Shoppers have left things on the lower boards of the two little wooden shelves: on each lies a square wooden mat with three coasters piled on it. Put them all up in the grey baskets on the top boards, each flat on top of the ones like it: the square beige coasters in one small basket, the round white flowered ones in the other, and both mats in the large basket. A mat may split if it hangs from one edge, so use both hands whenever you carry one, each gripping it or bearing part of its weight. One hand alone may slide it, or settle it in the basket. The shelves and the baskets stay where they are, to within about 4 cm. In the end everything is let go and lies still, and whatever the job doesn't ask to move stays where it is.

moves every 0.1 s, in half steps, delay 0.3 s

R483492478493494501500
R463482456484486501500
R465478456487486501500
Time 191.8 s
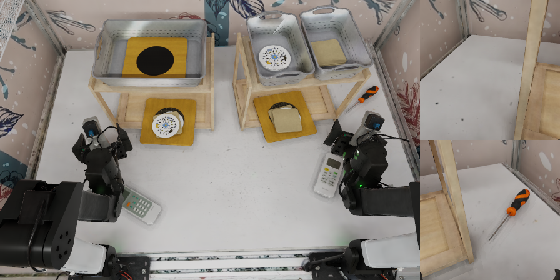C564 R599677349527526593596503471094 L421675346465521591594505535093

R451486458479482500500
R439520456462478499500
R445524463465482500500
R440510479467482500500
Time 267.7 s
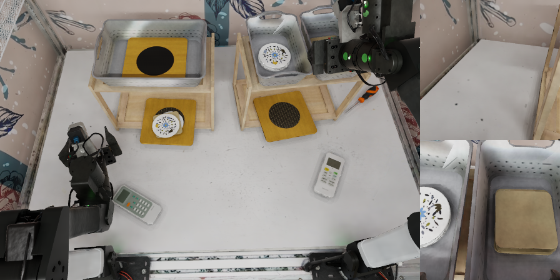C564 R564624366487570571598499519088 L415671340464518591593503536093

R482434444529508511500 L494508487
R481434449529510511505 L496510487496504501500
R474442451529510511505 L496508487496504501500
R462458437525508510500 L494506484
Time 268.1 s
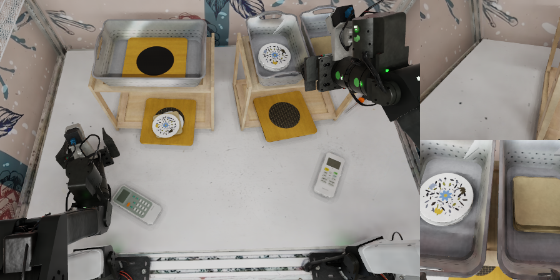C564 R558623356487565574598498520088 L414671339464519591593503536093

R474456451524508511500 L496502487
R475460463522512512500 L496504487
R466470471522512512500 L496508487496504501500
R451486469519512512500 L494508484496502501500
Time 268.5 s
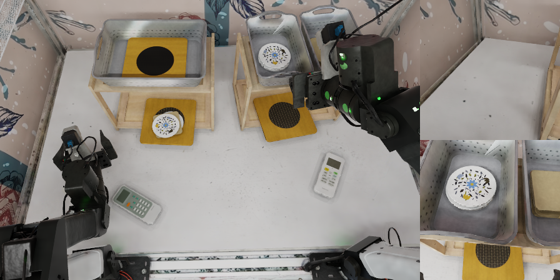C564 R550622347485562577598496521092 L412671338464519591593503536093

R464478478518510514500 L496510487494504500500
R468478491516512515500 L500508492496504501500
R460484501516514515500 L503508494496504501500
R445504501512512513500 L504510496496504501500
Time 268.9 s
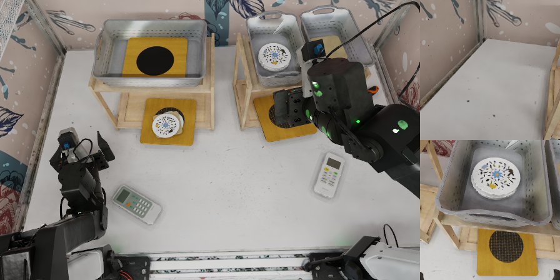C564 R541625340485560579597495523092 L411670336464519591593503536093

R453504502509508510500 L503510494
R457506506508510512500 L503510494
R452500506509510513500 L503510494
R435508502509510513500 L500510494
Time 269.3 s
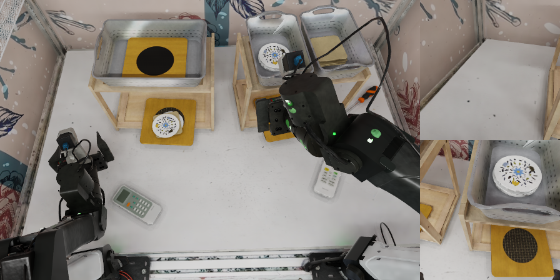C564 R533628338485559580597495522092 L411670336465519592593503535093

R449500503509508513500 L500510494
R452496506511510515500 L500510494
R450490507512510516500 L502510496
R435498505509508516500 L503510494
